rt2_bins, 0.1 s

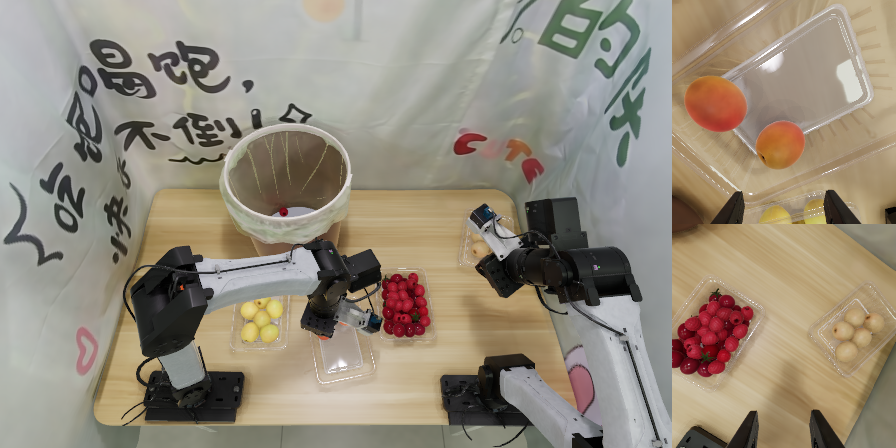R 189 -267 244, 47 18 -86, 56 -82 14, 34. L 129 43 82, -2 4 -100, -95 31 3, 51. Camera -152 21 898, 54 0 -84, 1 -100 1

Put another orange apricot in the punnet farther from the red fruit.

0 128 128 128 128 128 128 162 128 128 120 128 128 141 116
